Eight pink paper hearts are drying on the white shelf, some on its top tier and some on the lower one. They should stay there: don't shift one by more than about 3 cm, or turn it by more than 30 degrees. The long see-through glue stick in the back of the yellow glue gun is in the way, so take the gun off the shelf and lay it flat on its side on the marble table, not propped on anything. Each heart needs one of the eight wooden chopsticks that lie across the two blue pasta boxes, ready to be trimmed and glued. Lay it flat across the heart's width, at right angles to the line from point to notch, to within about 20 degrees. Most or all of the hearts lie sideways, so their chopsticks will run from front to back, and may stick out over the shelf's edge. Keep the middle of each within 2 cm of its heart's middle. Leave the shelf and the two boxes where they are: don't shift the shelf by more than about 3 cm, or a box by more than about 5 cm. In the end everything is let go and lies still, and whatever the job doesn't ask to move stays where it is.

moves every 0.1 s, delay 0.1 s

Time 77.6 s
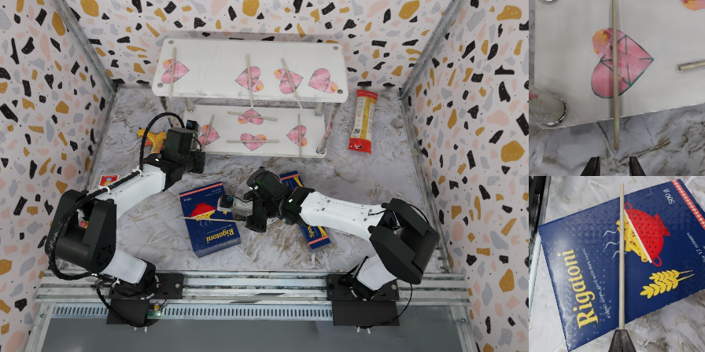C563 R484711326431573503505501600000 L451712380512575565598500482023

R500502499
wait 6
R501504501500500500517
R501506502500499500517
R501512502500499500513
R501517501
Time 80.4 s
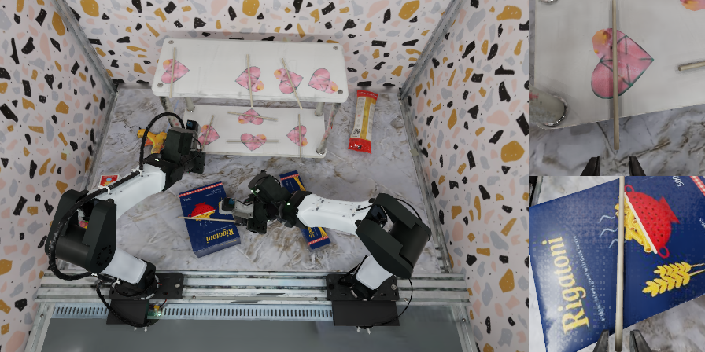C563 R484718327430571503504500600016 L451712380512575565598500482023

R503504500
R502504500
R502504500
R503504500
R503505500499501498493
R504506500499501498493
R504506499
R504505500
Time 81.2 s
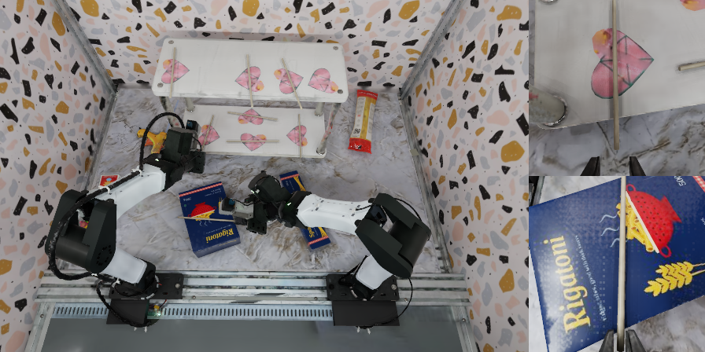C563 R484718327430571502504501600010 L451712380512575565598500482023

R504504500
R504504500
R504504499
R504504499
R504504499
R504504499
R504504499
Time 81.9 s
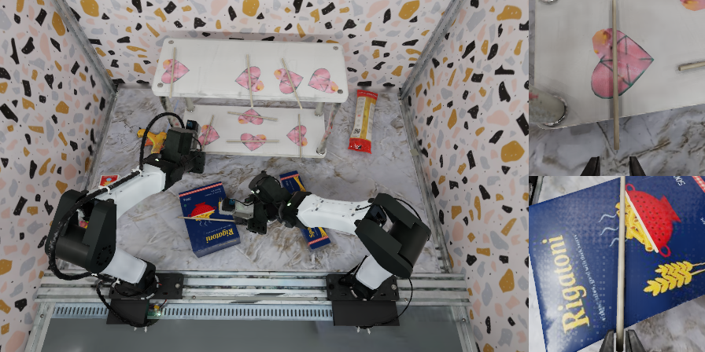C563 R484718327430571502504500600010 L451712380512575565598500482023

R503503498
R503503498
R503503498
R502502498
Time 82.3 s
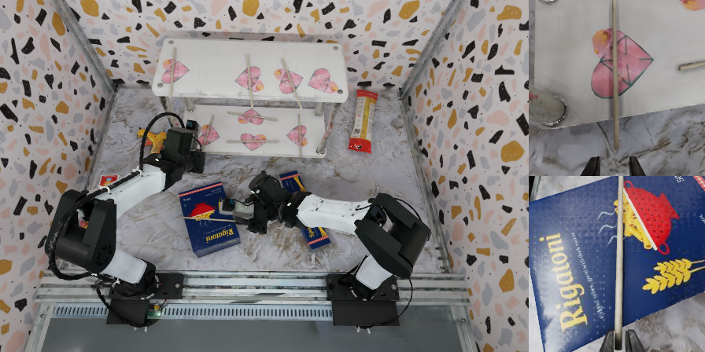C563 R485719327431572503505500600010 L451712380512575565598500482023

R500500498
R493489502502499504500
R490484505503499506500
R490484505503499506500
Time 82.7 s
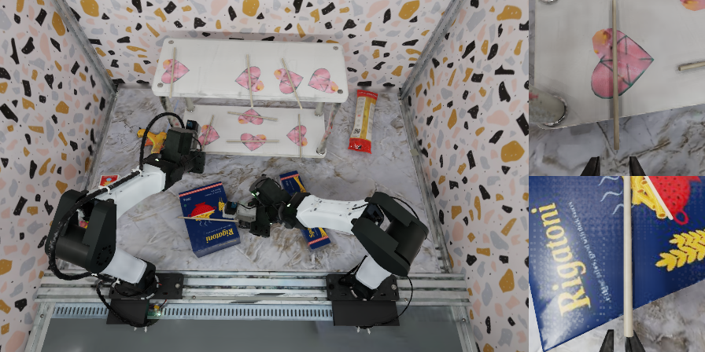C563 R487723326435576501505503600010 L451712380512575565598500482023

R492483505503499506509
R494482504503499506509
R495483503503499505506
R496486503502499504500
R497490503502499503500
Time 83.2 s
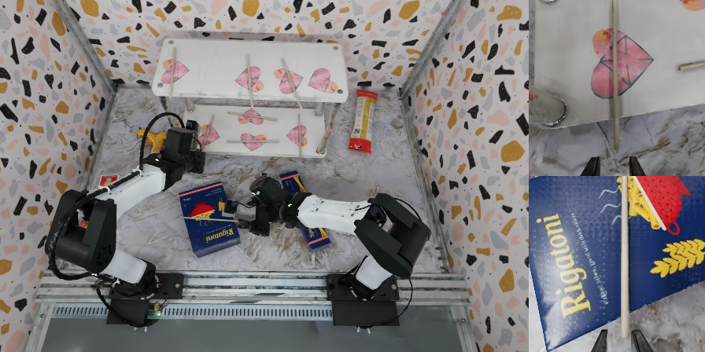C563 R486721326433574502505502600018 L451712380512575565598500482023

R497492502501499503500
R497492502501499503500
R497492502501500503500
R497492502501500503500
R497493502
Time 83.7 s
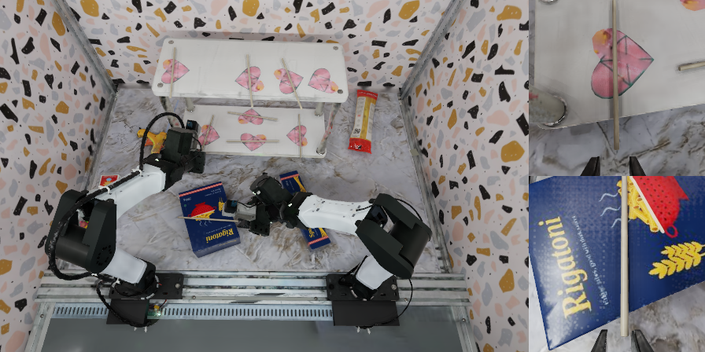C563 R486720326432574502505502600018 L451712380512575565598500482023

R498495502
R499498501
hold
hold
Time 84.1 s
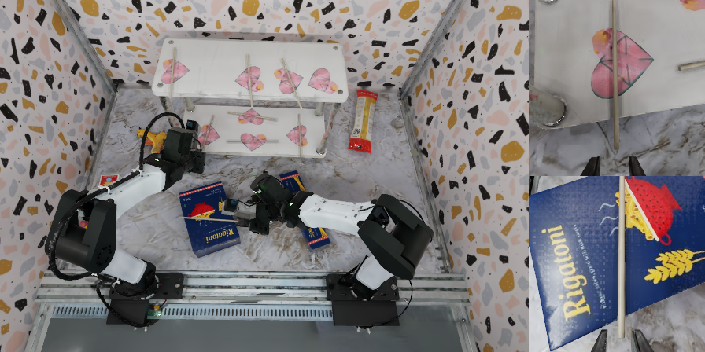C563 R486719327431572503505501600018 L451712380512575565598500482023

hold
R499500500500500500493
R497500500500500500493
R496500500500500500493
R496501500
R497503499500500499490
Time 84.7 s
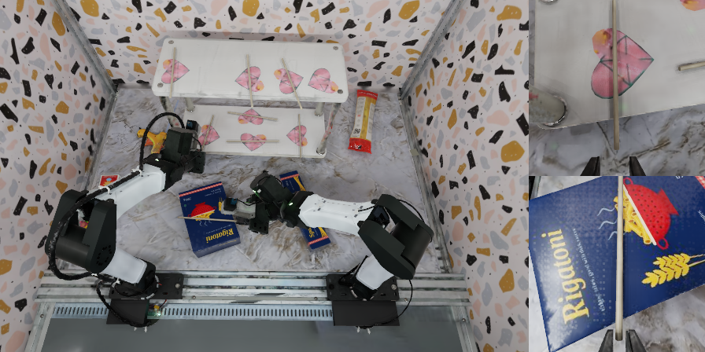C563 R485718327430572503505500600009 L451712380512575565598500482023

R499504499499500498491
R499504499
R500505499
R501508498
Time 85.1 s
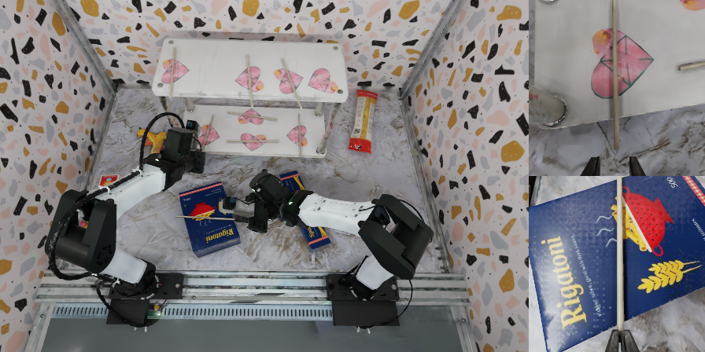C563 R484717328430571504505500600004 L451712380512575565598500482023

R503507498499500497497
R503504498
R502498498
R501491499
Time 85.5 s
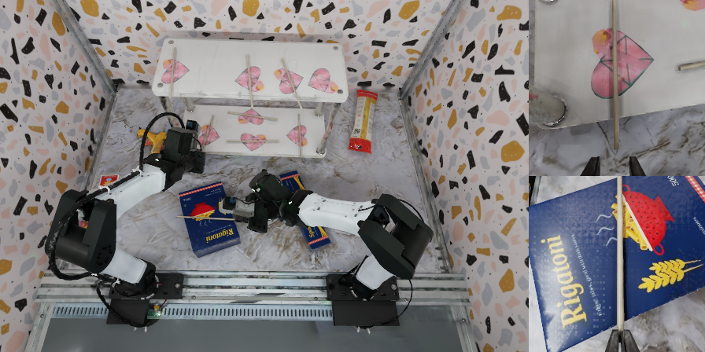C563 R485717327431572503505501600004 L451712380512575565598500482023

R501484499
R501479499
R502483498
R503489498
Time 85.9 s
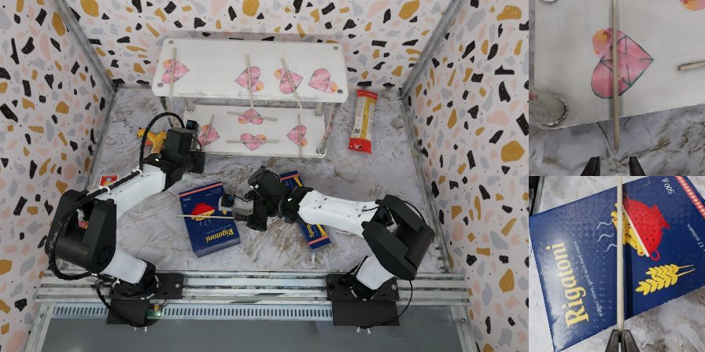C563 R484712328431572503505501600004 L451712380512575565598500482023

R504496497
R504499498
R502498498
R501497499
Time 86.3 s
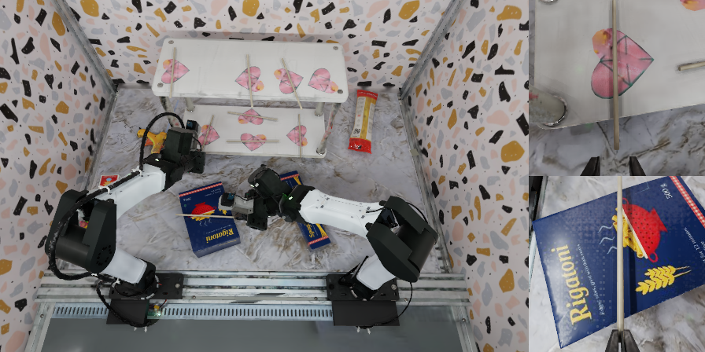C563 R484712328432573502505501600004 L451712380512575565598500482023

R501497499
R501497500
hold
hold
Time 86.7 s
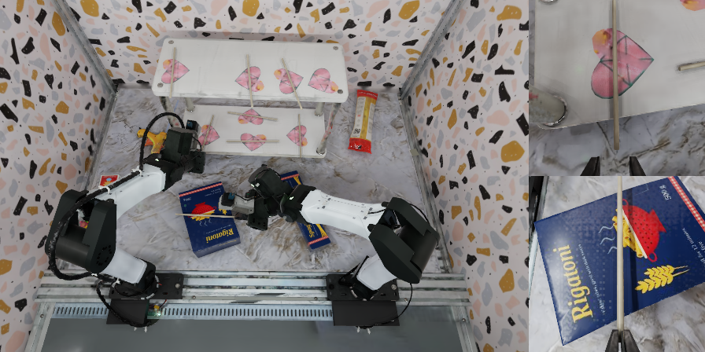C563 R485711328431573503505501600004 L451712380512575565598500482023

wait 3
R509498497497505497497 L501500495500502501500
R518496495495509493497 L503500490499505502500
R525484494495513493497 L500497486499507502500
R529476494495515493497 L497494484499507502500
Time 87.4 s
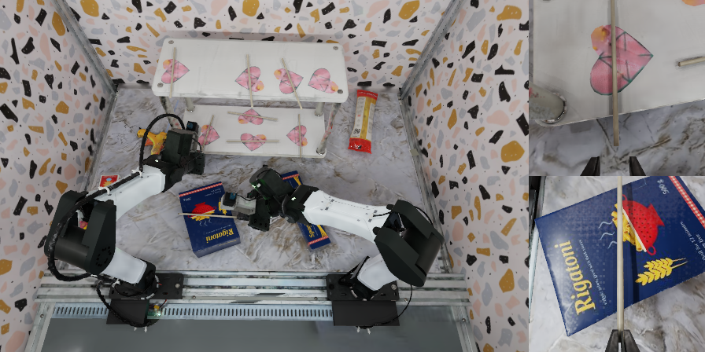C563 R488709326434575505510502599004 L451712379513575565598501479023

R532467495496517494497 L492494482498507501500
R534462496497518495497 L488496481497506501500
R537458497498519495497 L482499482496504500500
R540456497498520496497 L480500482496503500500
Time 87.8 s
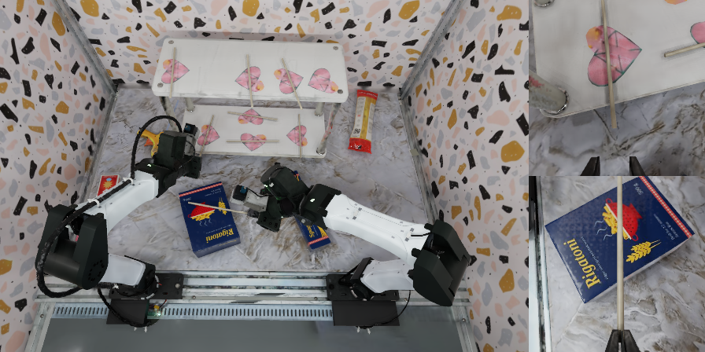C563 R497694325437576516525501597004 L449708375517574565596501474023

R542455500498521496497 L479499483496502500500
R545455502498522497497 L479499484496502500500
R546455507498522498497 L479498485496501500500
R548456510499523498497 L478499485496501500500
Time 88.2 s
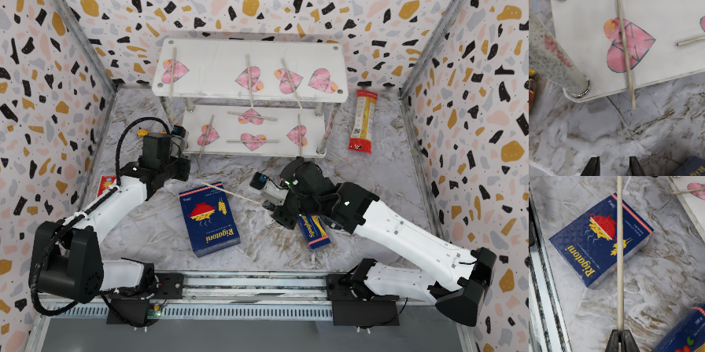C563 R507675324438573528541500591004 L441706372517574565597500474023

R549455516500523499497 L479500484496501500500
R548455519501523499497 L479500484496500500500
R547455527502524500497 L480500484496500499500
R545455532503524501497 L480500484496500499500
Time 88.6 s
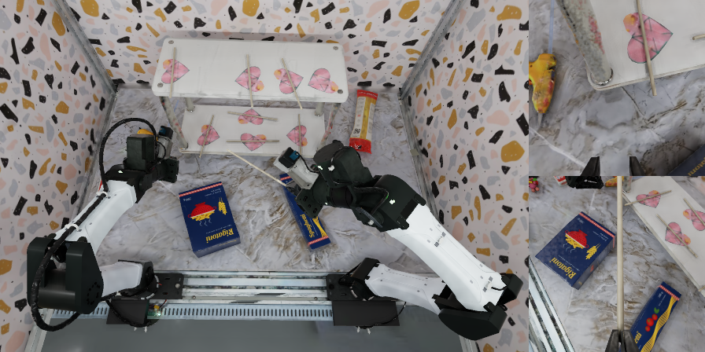C563 R521656330444569545561497579004 L434704369516574565597500476023

R544459543503525501497 L480500484496500499500
R542464551502525501497 L482500483497500499500
R540473559499524500497 L483500483497500499500
R538479563498523499497 L484500483
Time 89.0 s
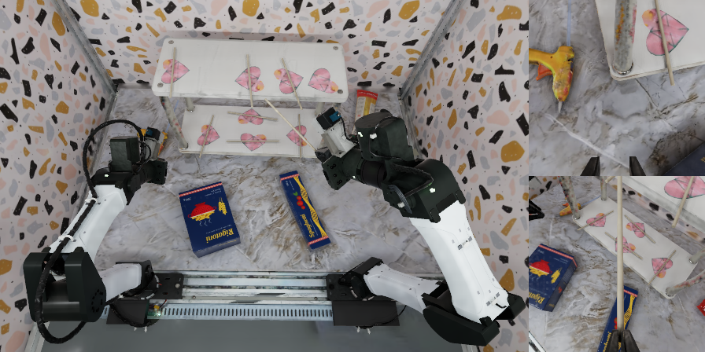C563 R537639344457563565581496558004 L427702366514574565598500479023

R533490563495519499497 L485500484497500499500
R529499560494516499497 L486501485498500499500
R524505550493512500497 L488501485
R518506542493509501497 L489501486498500499500
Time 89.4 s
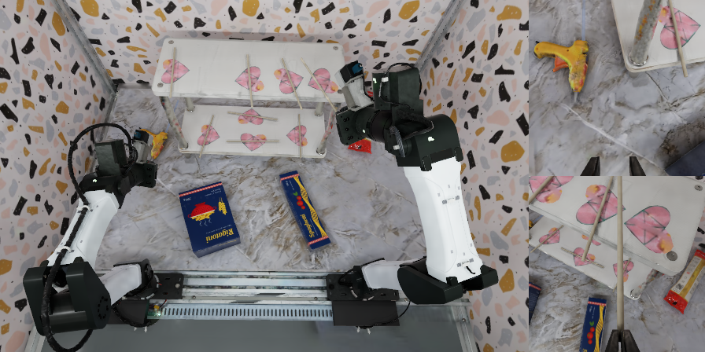C563 R547636365473567569592497540004 L421700363513574566598500481023

R510506538495506502497 L491501488498500499500
R504506537497505502497 L493501490499500499500
R501515526497503502497 L496503491
R500521517496502501497 L499504493
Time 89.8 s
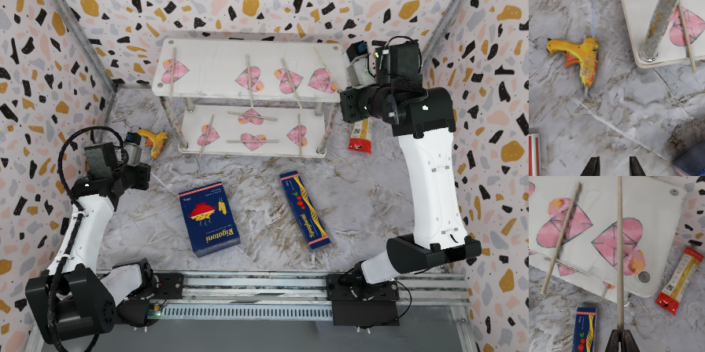C563 R549637375476569568594498535004 L417699361511573568598501483023

R500522511496502501497 L501504495497501499500
R501519509497502501497 L502504495497501499500
R501510509 L501504496
R501504508 L501503496
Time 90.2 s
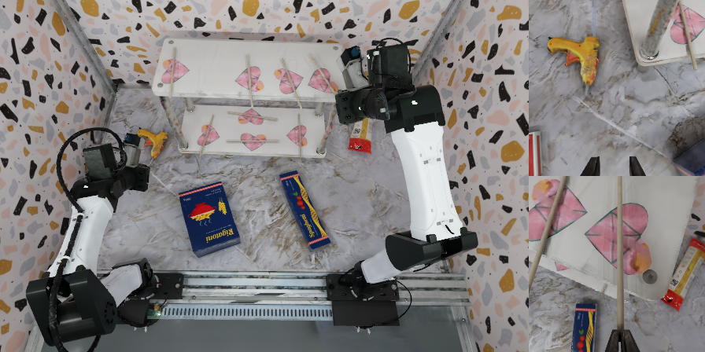C563 R549644376477573564594499535004 L417700360512574567598501482023

R501500507502501503497 L501502497
R501500507502501502497 L501501498
R501501506502501502497
R501500505
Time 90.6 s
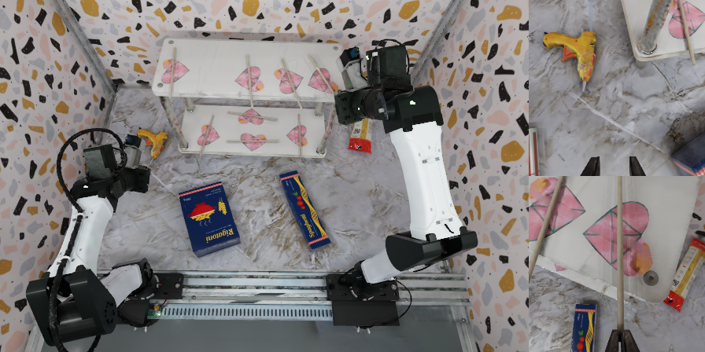C563 R549644376477572565594499535004 L418700359513575565598500481023

R501499503
R501498502 L499499501
L499498502
L499498502
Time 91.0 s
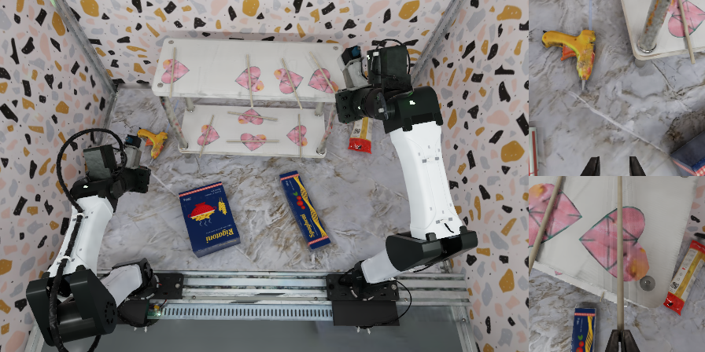C563 R550644377476571566594500534004 L418700359513575565598499482023

L500498502
L500499502
L500499502
R499503500 L500499502
R499505501501500501497 L500498501
R499510500 L500498501
R499512500500500500497 L500498501
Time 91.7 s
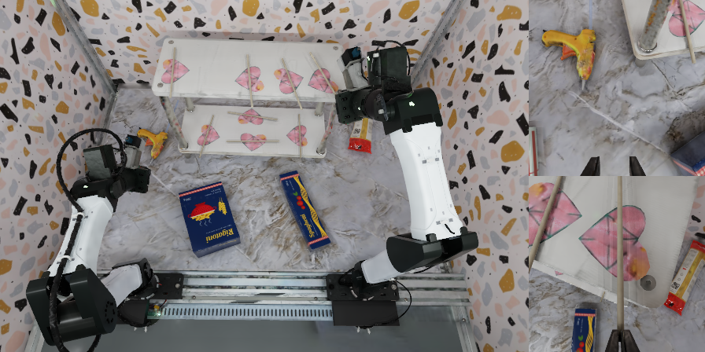C563 R550646377476571566594500534004 L418700359513575565598499482023

R499508500 L500498501
R499505502
R499503501500500500514
R499502500500500500506
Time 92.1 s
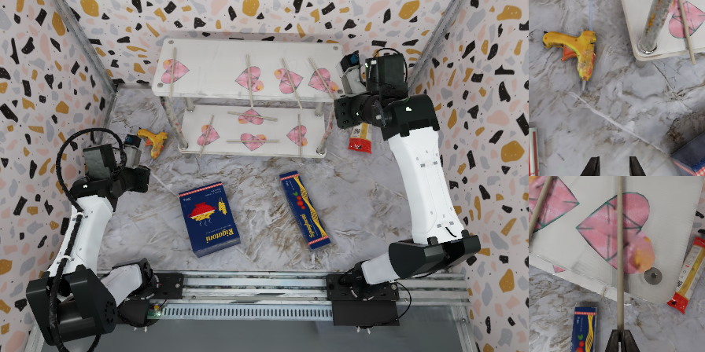C563 R550648377476571566594500534006 L418700360513575565598499482023

R500502497498500499516
R501503494497500499510
R503500488496500499510
R505497482495500498500
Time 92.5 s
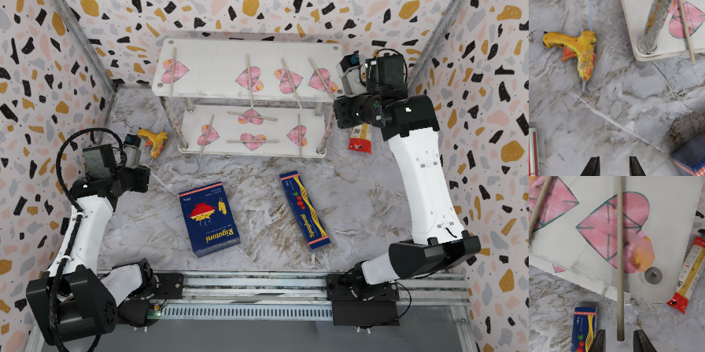C563 R550649376476572565594501534023 L418700360513575565598499482023

R507488476496499499500
R508479473
R511476467
R512477462
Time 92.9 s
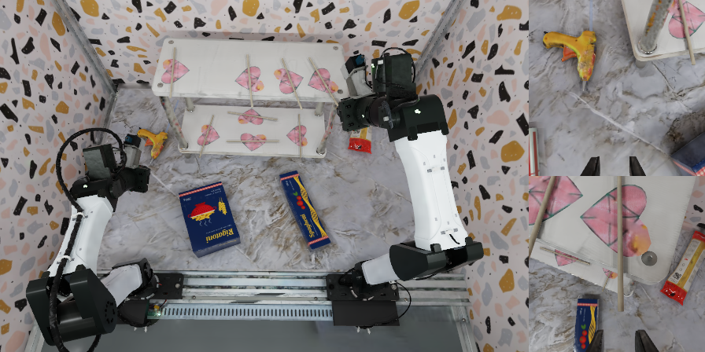C563 R552643370476572565594502534024 L418700360513575565598499482023

R512480462498499499500
R512481464
R510484473499499498500
R508487480499499498500
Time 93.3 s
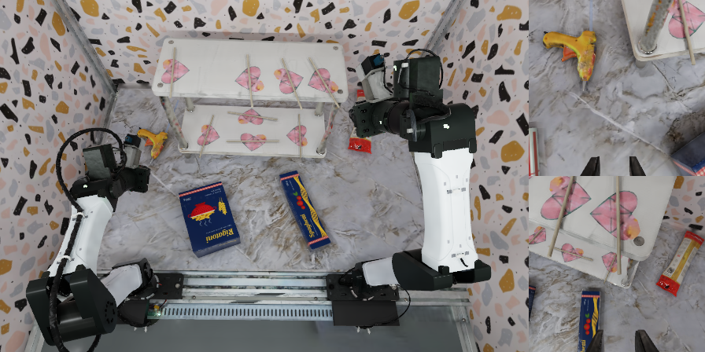C563 R556633361476570567594501533024 L418700360513575565598499482023

R505496487
R503501492497498498500
R501505496497498498500
R500505497497498498500
